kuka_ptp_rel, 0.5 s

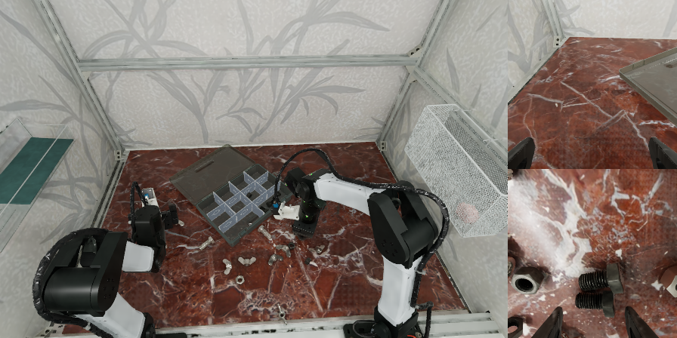R joints 28 111 76 -56 0 -38, 305 -145 28, -2 -1 -100, 91 -41 -1, 51. L joints -3 92 21 50 -18 -2, 384 342 81, 90 27 -35, 27 -96 -7, 93. Camera -120 36 816, 67 -3 -74, -5 -100 0

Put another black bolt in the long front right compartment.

R: PTP_REL {A1 0.00, A2 0.22, A3 -0.22, A4 0.43, A5 0.00, A6 0.00}
R: GRIP(51.6)
